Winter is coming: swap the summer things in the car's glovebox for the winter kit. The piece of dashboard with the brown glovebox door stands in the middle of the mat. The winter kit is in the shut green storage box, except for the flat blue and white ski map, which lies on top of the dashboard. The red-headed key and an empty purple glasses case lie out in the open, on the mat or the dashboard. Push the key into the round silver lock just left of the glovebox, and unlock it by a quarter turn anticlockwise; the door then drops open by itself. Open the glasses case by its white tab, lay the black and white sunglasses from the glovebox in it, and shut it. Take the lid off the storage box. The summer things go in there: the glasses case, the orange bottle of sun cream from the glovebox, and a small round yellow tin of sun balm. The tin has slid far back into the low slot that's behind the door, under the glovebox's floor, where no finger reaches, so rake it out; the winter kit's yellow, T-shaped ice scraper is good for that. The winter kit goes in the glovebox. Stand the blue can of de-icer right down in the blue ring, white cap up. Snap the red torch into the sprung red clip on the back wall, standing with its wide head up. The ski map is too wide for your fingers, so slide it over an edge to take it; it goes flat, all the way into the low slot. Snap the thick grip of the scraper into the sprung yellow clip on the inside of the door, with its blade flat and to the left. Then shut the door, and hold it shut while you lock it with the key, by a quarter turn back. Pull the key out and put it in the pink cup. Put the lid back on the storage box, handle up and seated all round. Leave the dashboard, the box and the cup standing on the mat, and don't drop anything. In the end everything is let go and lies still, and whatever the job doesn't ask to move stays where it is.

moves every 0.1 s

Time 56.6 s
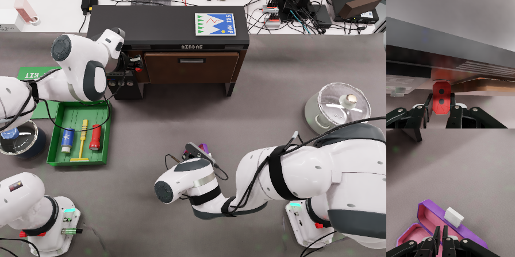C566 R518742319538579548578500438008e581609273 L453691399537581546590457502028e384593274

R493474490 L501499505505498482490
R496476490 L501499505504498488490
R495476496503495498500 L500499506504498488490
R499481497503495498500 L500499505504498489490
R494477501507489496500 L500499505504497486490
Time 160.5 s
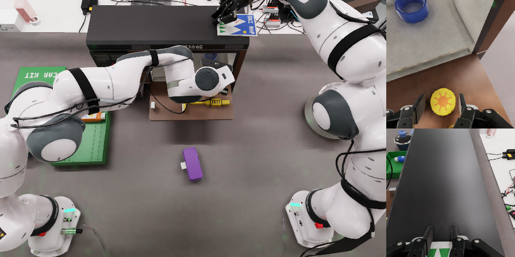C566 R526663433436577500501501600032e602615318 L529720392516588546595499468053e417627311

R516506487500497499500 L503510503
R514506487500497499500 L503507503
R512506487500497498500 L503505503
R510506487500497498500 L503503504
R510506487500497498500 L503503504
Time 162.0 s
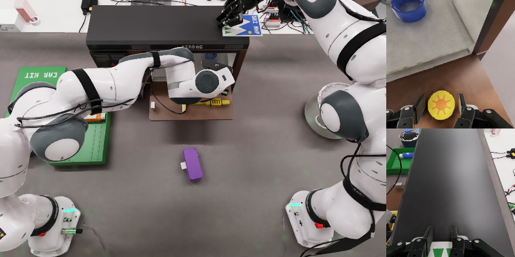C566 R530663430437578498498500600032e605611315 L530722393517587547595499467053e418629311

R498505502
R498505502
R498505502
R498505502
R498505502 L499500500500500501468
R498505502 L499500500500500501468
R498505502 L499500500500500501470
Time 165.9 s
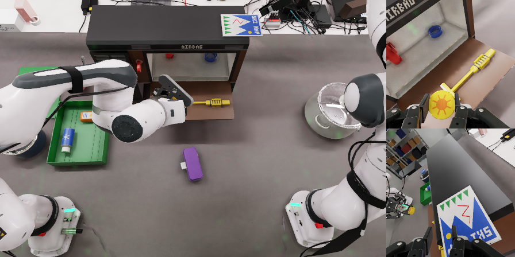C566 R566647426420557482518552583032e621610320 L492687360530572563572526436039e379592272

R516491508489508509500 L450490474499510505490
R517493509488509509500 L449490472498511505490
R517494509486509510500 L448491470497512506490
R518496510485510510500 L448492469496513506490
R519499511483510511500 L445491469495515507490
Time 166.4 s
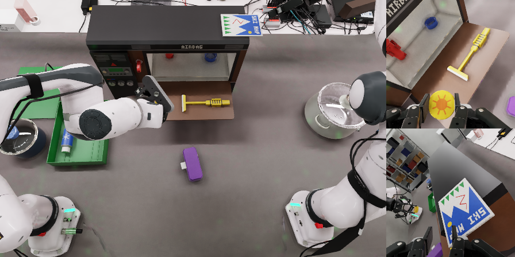C566 R574649425414547481521566572032e625610320 L477684355531576557557533425039e365591262

R520502512482511512500 L443492468494516507490
R515501513484510511500e513508511 L449494470495514506490
R514504514483510511500 L449496469494515507490
R512504515481511512500 L448498468493517508490
R508500515485509511500 L459500471493514506490
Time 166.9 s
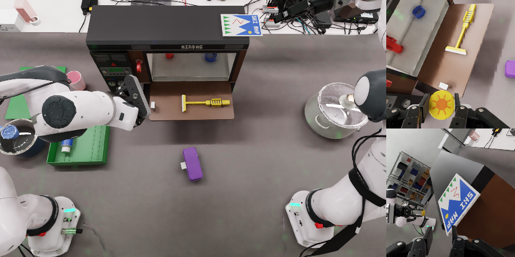C566 R580654425408535482520582554032e628611321 L460681350530583548536537414039e346594258

R507502516484509511500 L458503471492516506490
R506504516481510512500 L456507471491519507490
R504506517478511514500 L453515472489522508490
R504508518477512515500 L452520472488524508490
R504503517483509512500 L467517473490517504490e458522497
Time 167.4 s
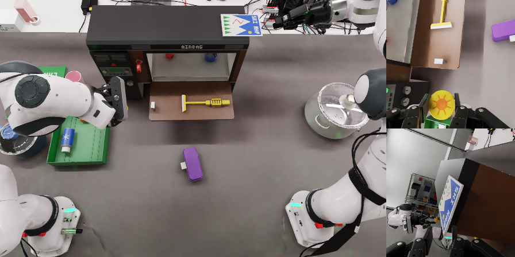C566 R581659425403520486515594531032e630612323 L444683348525590535510534406039e331600260

R502502517483509511500 L471520472491519501490e459524496
R500501518481510512500 L471523473491522500490
R501497518485508510500 L477520475492517498490
R500500519484509511500 L476521475490519495490
R499502522481510512500 L475521473490522494490
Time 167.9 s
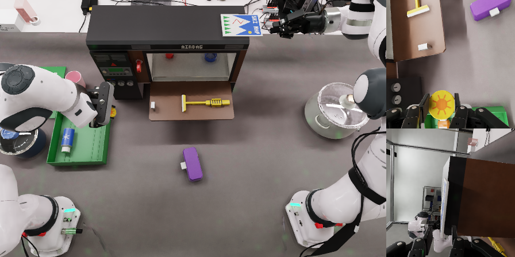C566 R580663425401508490507599510032e630613324 L432690348525594524488528405039e322605260

R500500522485509510500 L472525473489526493490
R502498521491507507500 L471526472488528491490
R505494522495506504500 L474526472488529490490
R506490522497505503500 L477525471488530490490
R506489523498505503500 L481524472489530490490
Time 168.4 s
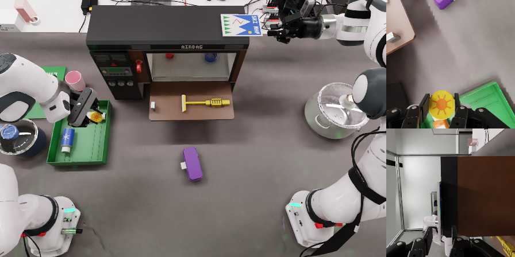C566 R579665425400503493503600500032e630613324 L416702347530595504457517411039e311614263

R506489522499505503500 L483523475489530491490
R506492519500504502500 L484522479490529491490
R504495514 L484521483491529492490
R501499509 L485522485491529492490
R499502505 L485523486491529493490
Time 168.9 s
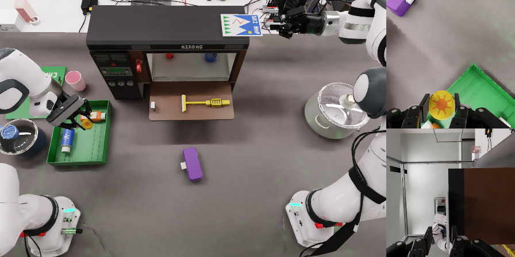C566 R581662430400500498500600500032e631614325 L403713345530593482429509430039e305620269

R498504502 L486524488492529494490
R499503500 L487524489492529494490
L487525490492530495490
L487527490492530496490
R501498498 L488529491492529497490
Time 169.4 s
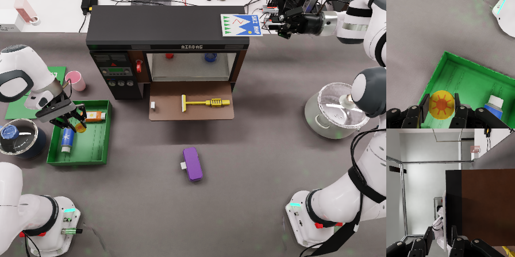C566 R580663431400501497501600500032e630615326 L391723345521591464409505458039e304624281

R501498498 L488530492492529498490
R501498498 L488531492492529499490
R501498498 L487532492492529501490
R501498498 L493537491493524501490
R501498498 L498542490494518500490
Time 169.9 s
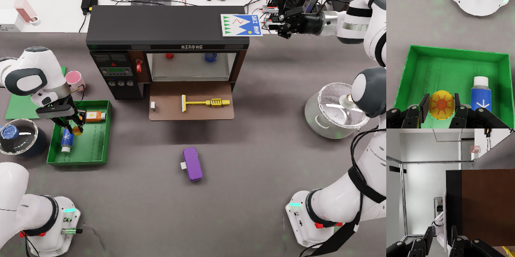C566 R580663431400501497501600500032e630615326 L383734347506589454401500486039e306627294

R500498498 L503538488495513499490
R500498498 L506537487496509498490
R500498498 L510535487497506497490
R500498498 L513533487498504495490
R500499498 L516527486498503495490
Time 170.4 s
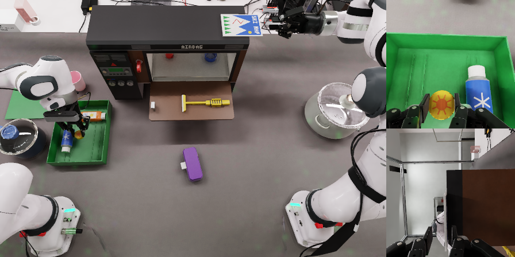C566 R580663431400500497500600500032e630615326 L379748347498588452400495495039e309630303

L518523486498502494490
L520520486498502494490
L521518486497502494490
L522517485497502494490
L522514485497502493490
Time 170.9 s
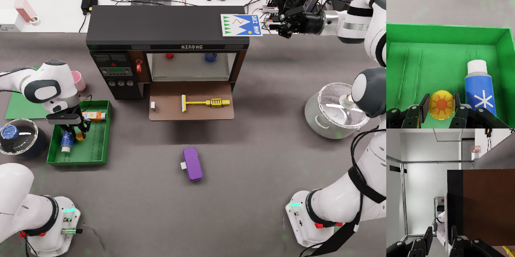C566 R580662431400500497500600500032e630615326 L378754348497588452400494496039e310632305

L523514485497502493490
L523514485497501493490
L524515484497501492490
L525514484497501492490
L526512484497501492490
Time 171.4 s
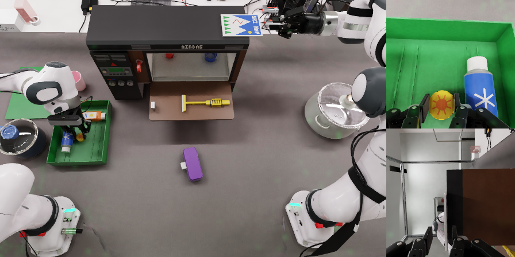C566 R580663431400500497500600500032e630615326 L377757348496588452400493496039e310632307

L526509484497501492490
L526508484497501492490
L526507484497501492490
L526507484497501492490
L524507484497501493490
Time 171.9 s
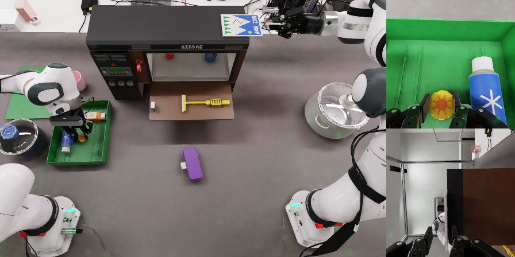C566 R580663430400500497500600500032e630614325 L379757347497587452400495497039e310633307

L519505486498501494490
L511503491499500496490
L504501496
L500500498
L500500498
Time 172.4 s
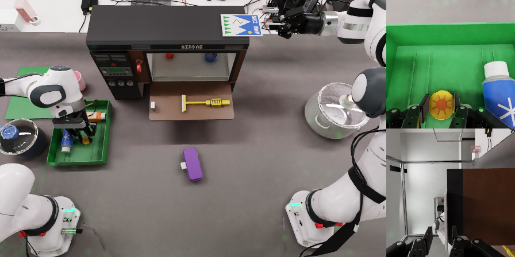C566 R580663430400500497500600500032e630614325 L384759344501586450400500498039e308637308

L500500498500500500514
L499500498500500500510
L499500498500500500510
L499500498
L498499499
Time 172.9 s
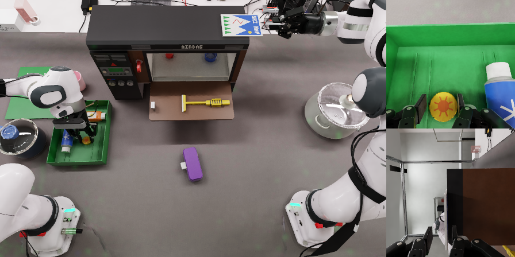C566 R580663430400500497500600500032e630614325 L384759344502586449400501498049e308638308

L497499500
L497499501
L497499500
L497499500
L497498500
L498498500
L498483502
L499468505
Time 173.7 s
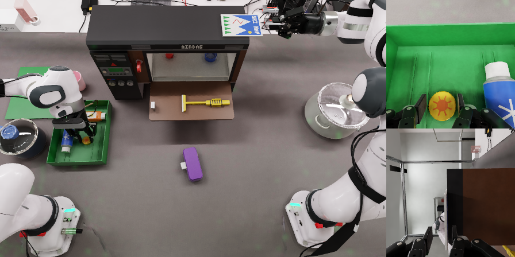C566 R580663430400500497500600500032e630614325 L384758344502587450400501497049e307637307

L496453507501500501500
L493444506501500501500
L479452508507500502500
L466463509513500503500
L469477502510501503500
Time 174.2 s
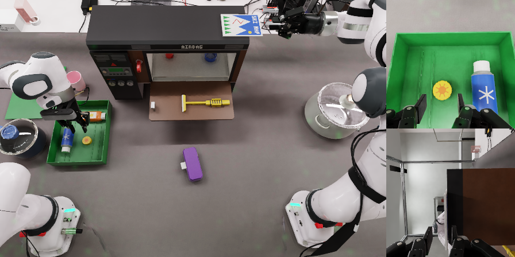C566 R580663430400500497500600500032e630614325 L380742350504591459400502496049e304632296

L466486501512502503500
L469491503512503503500
L472492506513503503500
L480494504509503503500
L482495504507503502500
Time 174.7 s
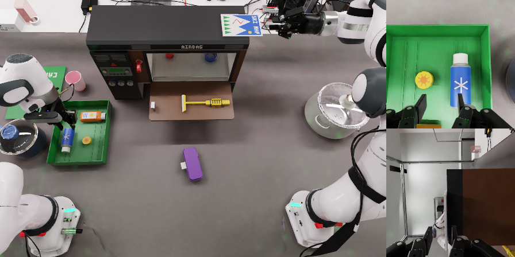C566 R580663430400500497500600500032e630614325 L371738352503596473400502495049e301628282

L484496504506503502500
L485496505506503503500
L486496504506503503500
L488496503505503502500
L489497503504502502500
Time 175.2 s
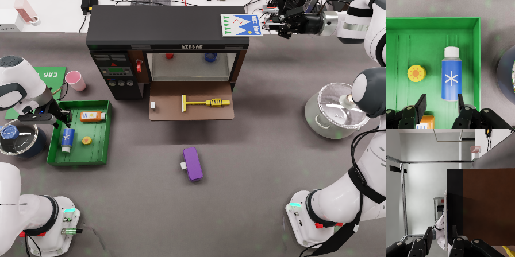C566 R580663430400500497500600500032e630614325 L365737355502598482400501496049e300628275

L489497503504502502500
L489497503504502502500
L491497502503503502500
L494498501502503501500
L497499500501503501500
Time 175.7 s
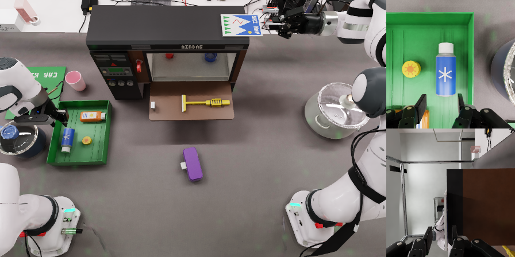C566 R580663430400500497500600500032e630614325 L362736356502599486400501495049e300627271

hold
hold
hold
hold
hold
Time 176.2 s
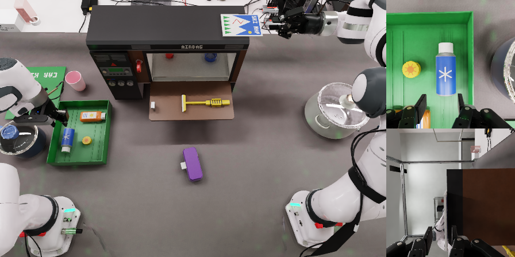C566 R580663430400500497500600500032e630614325 L363736356502599487400501497049e300627270

L498500500
L498500499
hold
hold
hold
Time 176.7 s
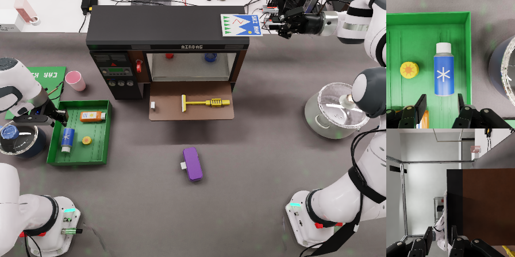C566 R580663430400500497500600500032e630614325 L362736356500599487400500498049e301626270

hold
hold
L502500500
L502500500
L502507492502499499510
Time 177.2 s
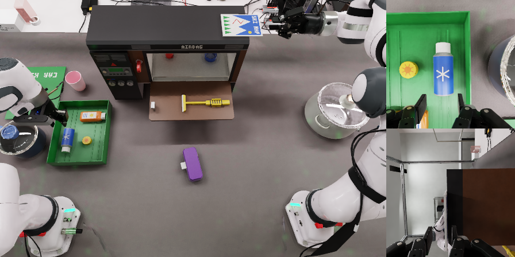C566 R580663430400500497500600500032e630614325 L362736356500599487400499498049e301626271

L503515483505499499510
L502522476508499500510
L499527471510498500500
L499528473509498500500
L500528476508498500500
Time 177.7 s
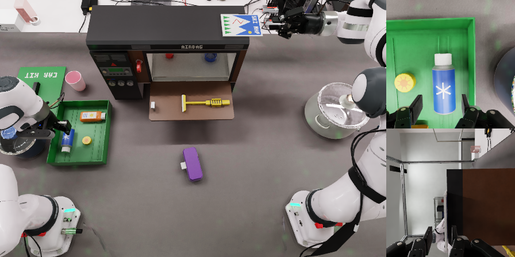C566 R580663430400500497500600500032e630614325 L362744347500600495400500499060e301626262

L500526486506498500500
L501524494505498500500
L500517500503498501500
L500515503
L500514504
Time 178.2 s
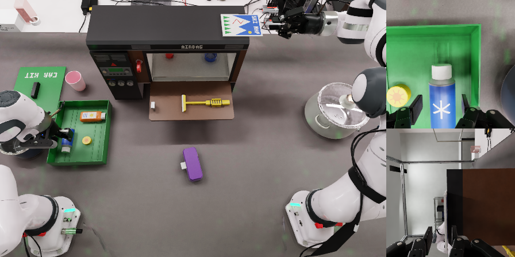C566 R580663430400500497500600500032e630614325 L362750343501600498400501498060e300627259

L501515505
L500512506
L500511506
L498510508e495508511
L498511508e494509512
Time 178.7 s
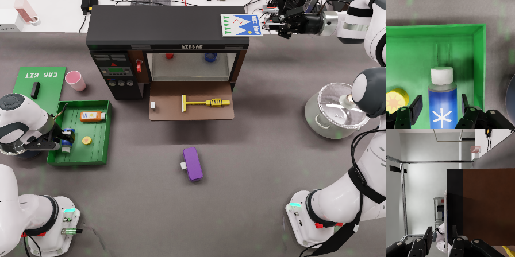C566 R580663430400500497500600500032e630614325 L363754343501600498400501499060e300627263

L499512508
L500511508
L501508509
L501505509
L501504509
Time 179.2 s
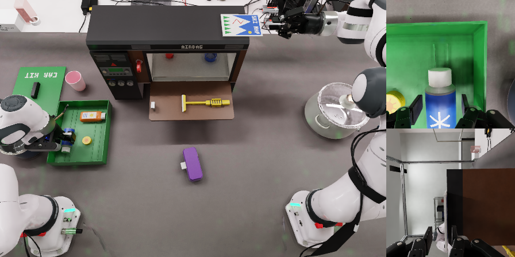C566 R580663430400500497500600500032e630614325 L362757343500600498400500499060e299628265

L501503508
L501503508
L501503507
L502502505
L502501503
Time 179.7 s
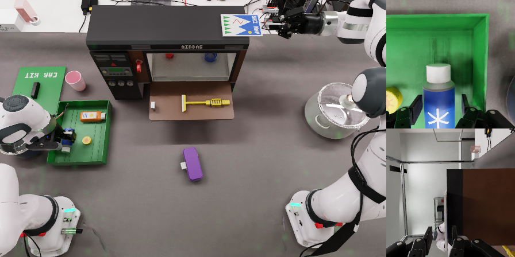C566 R580663430400500497500600500032e630614325 L362758344499600499400499498060e299628266

L503500501
L502499500
L502499500
L502499500
L502499500
L502499500
hold
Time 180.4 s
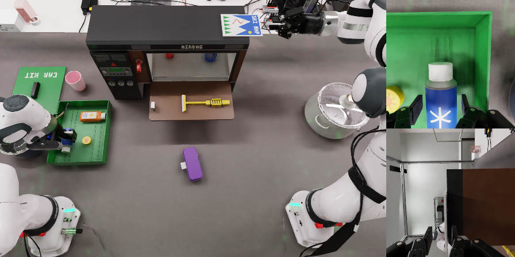C566 R580663430400500497500600500032e630614325 L363758345499600500400499497060e299629267

hold
L498500499
L498500498
L498500498
L499500498
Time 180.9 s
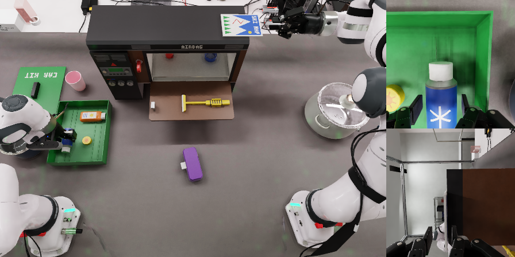C566 R580663430400500497500600500032e630614325 L363757345500600500400500497060e298629266

hold
hold
hold
L501500499500501500466
L501500499500501500466
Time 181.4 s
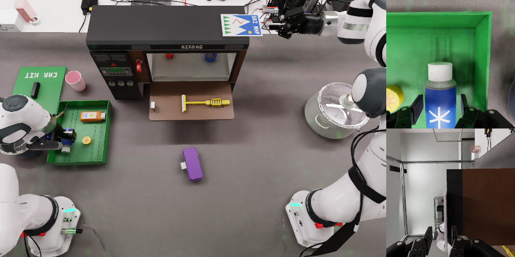C566 R580663430400500497500600500032e630614325 L362758345500600500400500497051e298629266

L501500499500501500468
L500500499500501500481
L500500499500501500481
L500500500500500500481
hold
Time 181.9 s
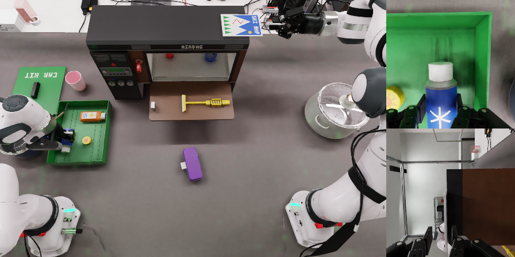C566 R580663430400500497500600500032e630614325 L363758345500600500400500498045e298629265

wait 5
L501484505
L503468510
L504454515
L504447517
L511445519500498498490
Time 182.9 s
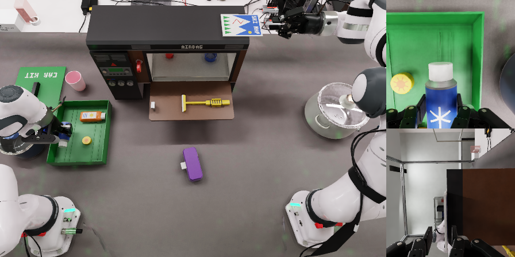C566 R580663430400500497500600500032e630614325 L364746349499600501400499497045e300627262

L518446520501496496490
L531457519502493493490
L541468516504490490490
L548477513504487489490
L541485509502489490490
